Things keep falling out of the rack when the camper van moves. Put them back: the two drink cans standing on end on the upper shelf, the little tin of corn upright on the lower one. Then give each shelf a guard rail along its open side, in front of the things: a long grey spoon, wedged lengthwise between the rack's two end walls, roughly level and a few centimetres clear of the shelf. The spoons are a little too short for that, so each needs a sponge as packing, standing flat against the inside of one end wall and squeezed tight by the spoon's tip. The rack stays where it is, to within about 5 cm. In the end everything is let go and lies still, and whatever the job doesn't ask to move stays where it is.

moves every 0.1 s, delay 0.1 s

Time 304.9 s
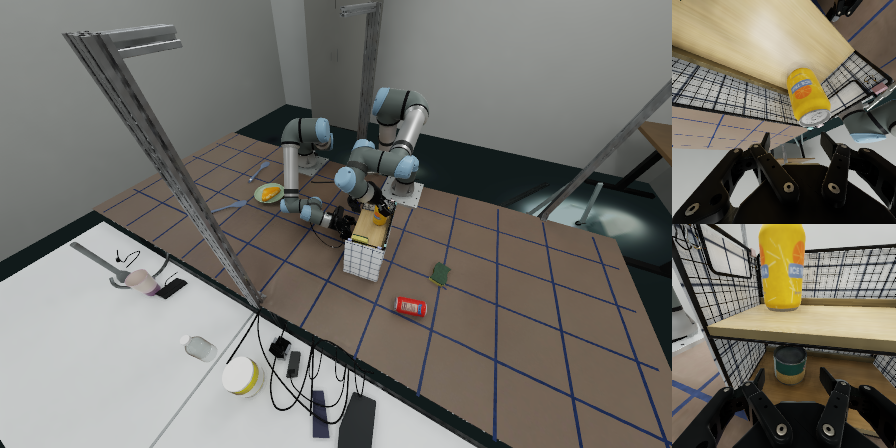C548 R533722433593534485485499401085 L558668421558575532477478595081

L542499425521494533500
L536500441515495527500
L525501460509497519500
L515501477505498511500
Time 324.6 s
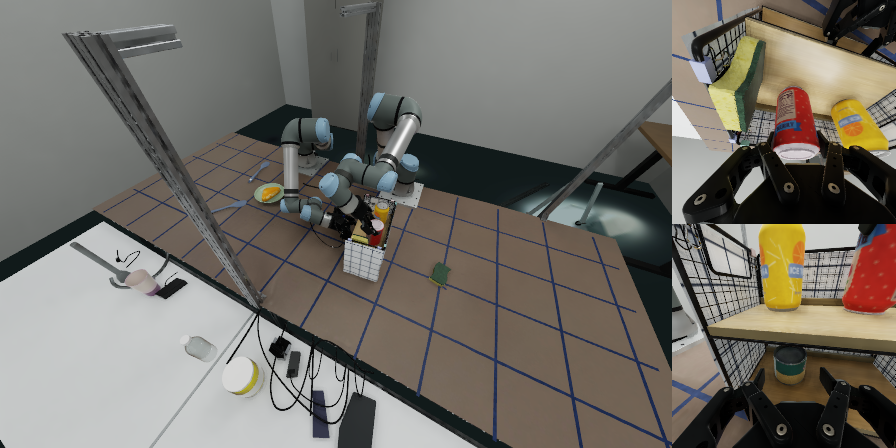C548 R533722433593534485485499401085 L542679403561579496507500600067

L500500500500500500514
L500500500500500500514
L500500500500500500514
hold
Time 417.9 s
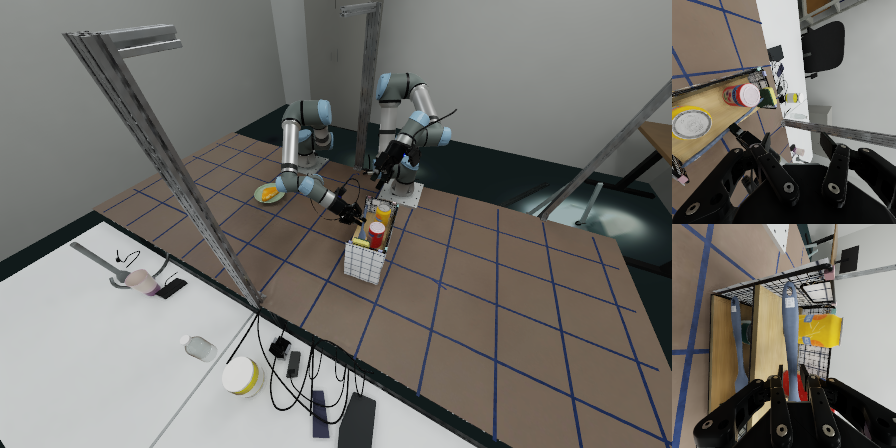C548 R530689421583551477550414491031 L534633416448557437459418459080

R480485506
R480485506
R479485506
R479484506
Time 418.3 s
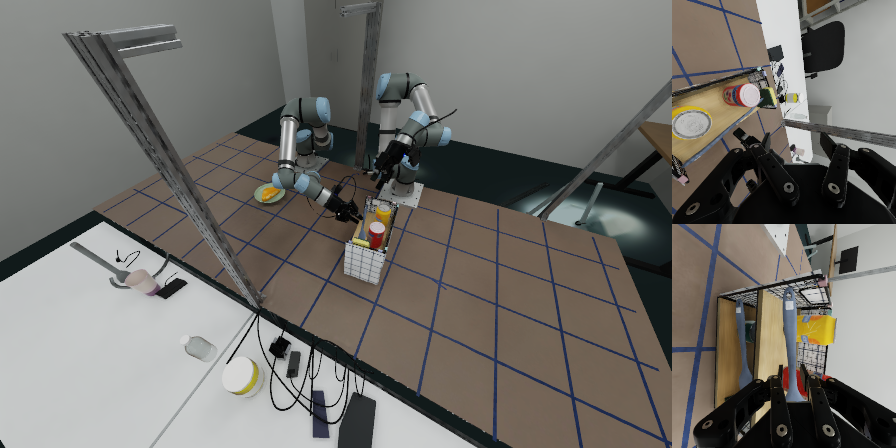C548 R525686422583550477550414491031 L534633416448557437459418459080

R483487505
R484486505499500500540
R484485505499500500540
R484483506499500500540
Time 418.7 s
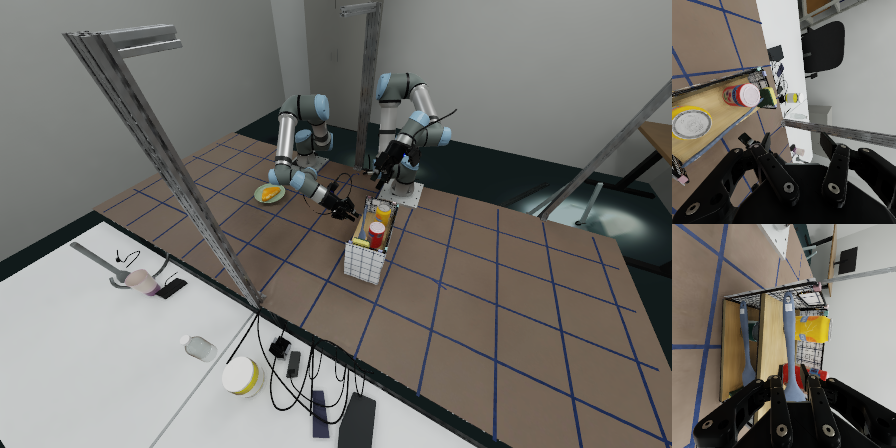C548 R521683423583550477550414491031 L534633416448557437459418459080

R483481506499500500540
R483480506499500500540
R483480506499500501527
R483480506500500501517
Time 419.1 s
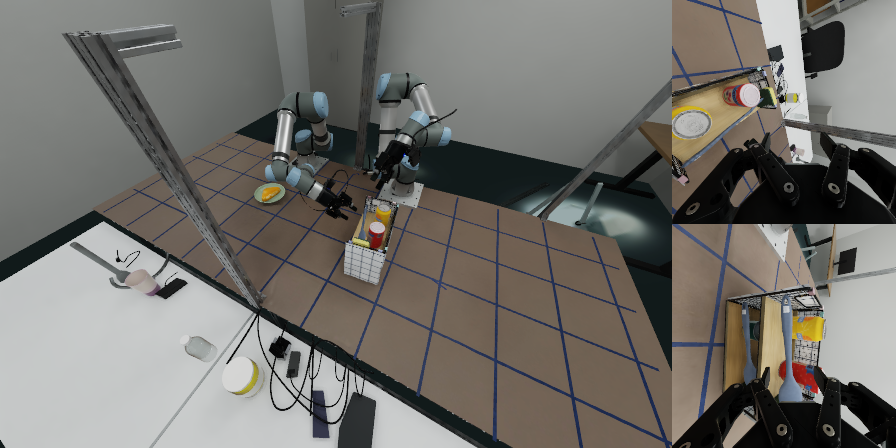C548 R517679424583550477550414491071 L534633416448557437459418459080

R486483505500500501518
R490488503500500500505
R493492502
R496494501
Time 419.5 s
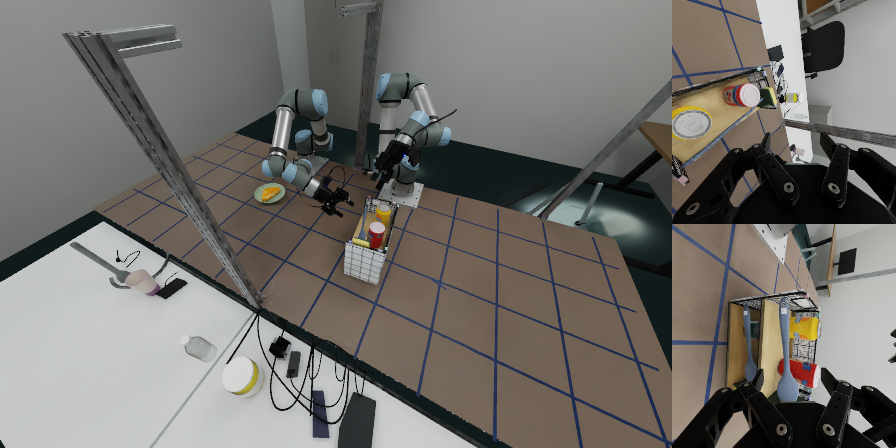C548 R514676425583551477550414491088 L534633416448557437459418459080

R498495501
R499496501
R499497501
R500497501
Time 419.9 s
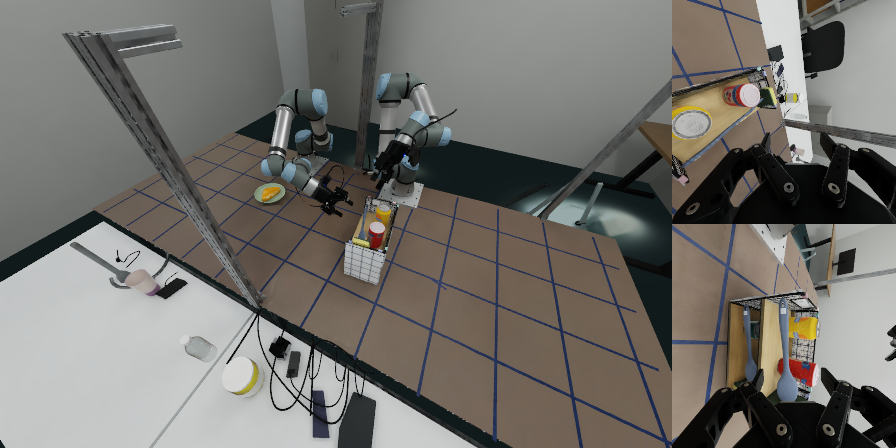C548 R514676425583550477550414491088 L534633416448557437459418459080

hold
hold
hold
hold
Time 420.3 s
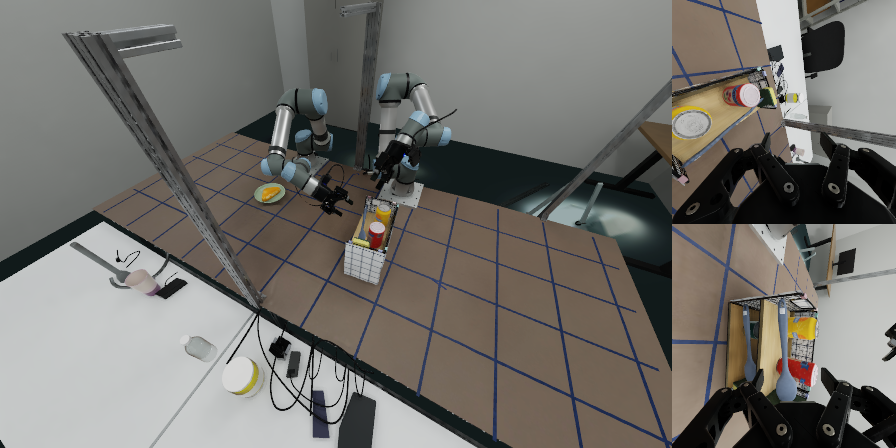C548 R513675425583550477550414491088 L534633416448557437459418459080

hold
hold
hold
hold
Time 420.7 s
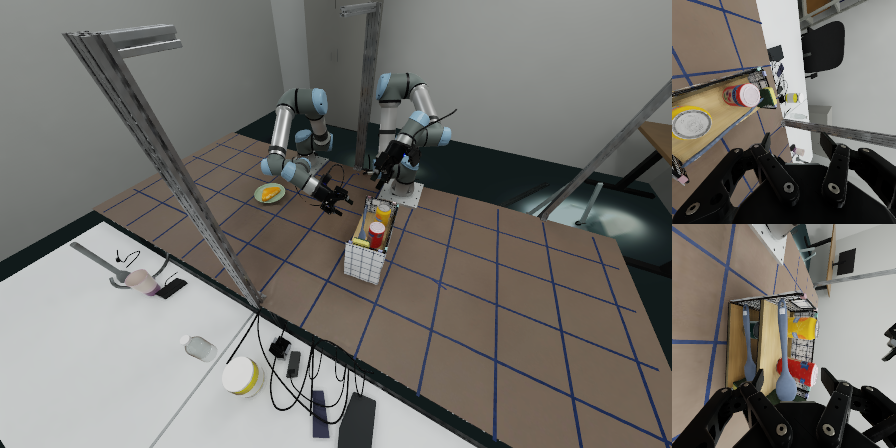C548 R513675425583550477550414491088 L534633416448557437459418459080

hold
hold
hold
hold
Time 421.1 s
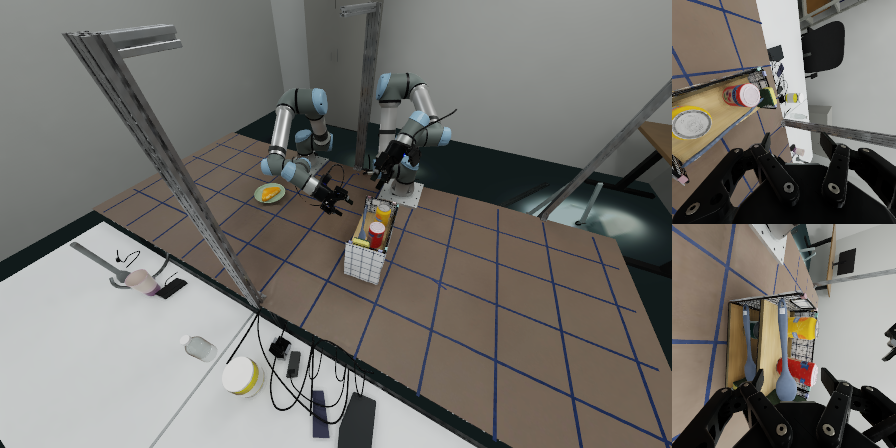C548 R513675425583550476550414491088 L534633416448557437459418459080

hold
hold
hold
hold
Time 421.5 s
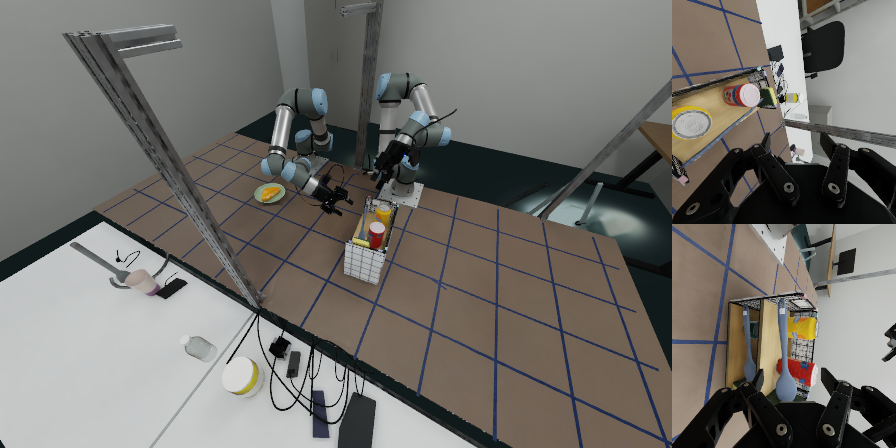C548 R513675425583550476550414491088 L534633416448557437459418459080

done
